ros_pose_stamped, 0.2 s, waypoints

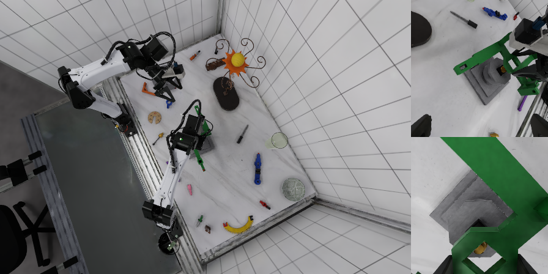R 312 -3 150, 19 14 -97, 65 -76 1, 60. L 325 211 240, 32 -72 -61, -59 -66 47, 99. Camera 297 -149 976, 8 16 -98, 89 -45 0
right_pose: {position: {x: 0.3119, y: -0.0034, z: 0.1501}, orientation: {x: -0.932, y: -0.343, z: -0.112, w: 0.033}}
right_gripper: {position: 0.0603}
left_pose: {position: {x: 0.3251, y: 0.2109, z: 0.2401}, orientation: {x: 0.868, y: -0.229, z: 0.274, w: 0.345}}
left_gripper: {position: 0.0986}

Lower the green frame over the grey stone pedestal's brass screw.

right_pose: {position: {x: 0.3104, y: 0.0017, z: 0.1549}, orientation: {x: -0.933, y: -0.337, z: -0.116, w: 0.053}}
right_gripper: {position: 0.0192}
left_pose: {position: {x: 0.3251, y: 0.2109, z: 0.2399}, orientation: {x: 0.868, y: -0.229, z: 0.274, w: 0.346}}
